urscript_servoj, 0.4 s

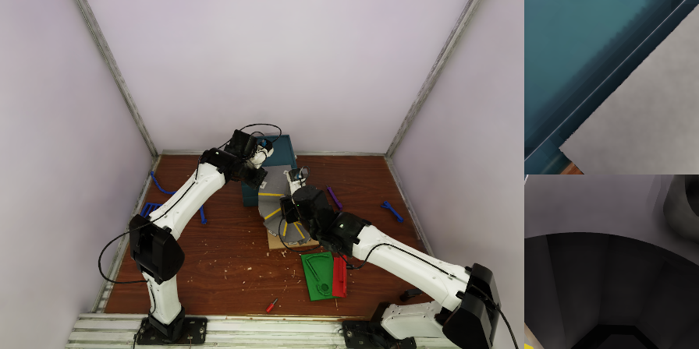R joints 48 77 64 -21 28 14, 327 -50 251, 83 25 -50, 31 -95 5, 54. L joints -30 107 108 -53 6 9, 419 56 234, 47 -38 -79, -63 -77 -1, 0. Camera -110 35 874, 64 1 -77, 2 -100 0
servoj([0.8451, 1.3458, 1.1185, -0.3674, 0.4907, 0.2379]) # right
rq_move(116) # right
servoj([-0.5232, 1.8753, 1.8898, -0.9257, 0.1009, 0.1589]) # left
rq_move(255) # left

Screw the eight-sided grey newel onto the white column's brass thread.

servoj([0.6667, 1.2532, 1.0798, -0.2571, 0.0017, -0.0156]) # right
rq_move(115) # right
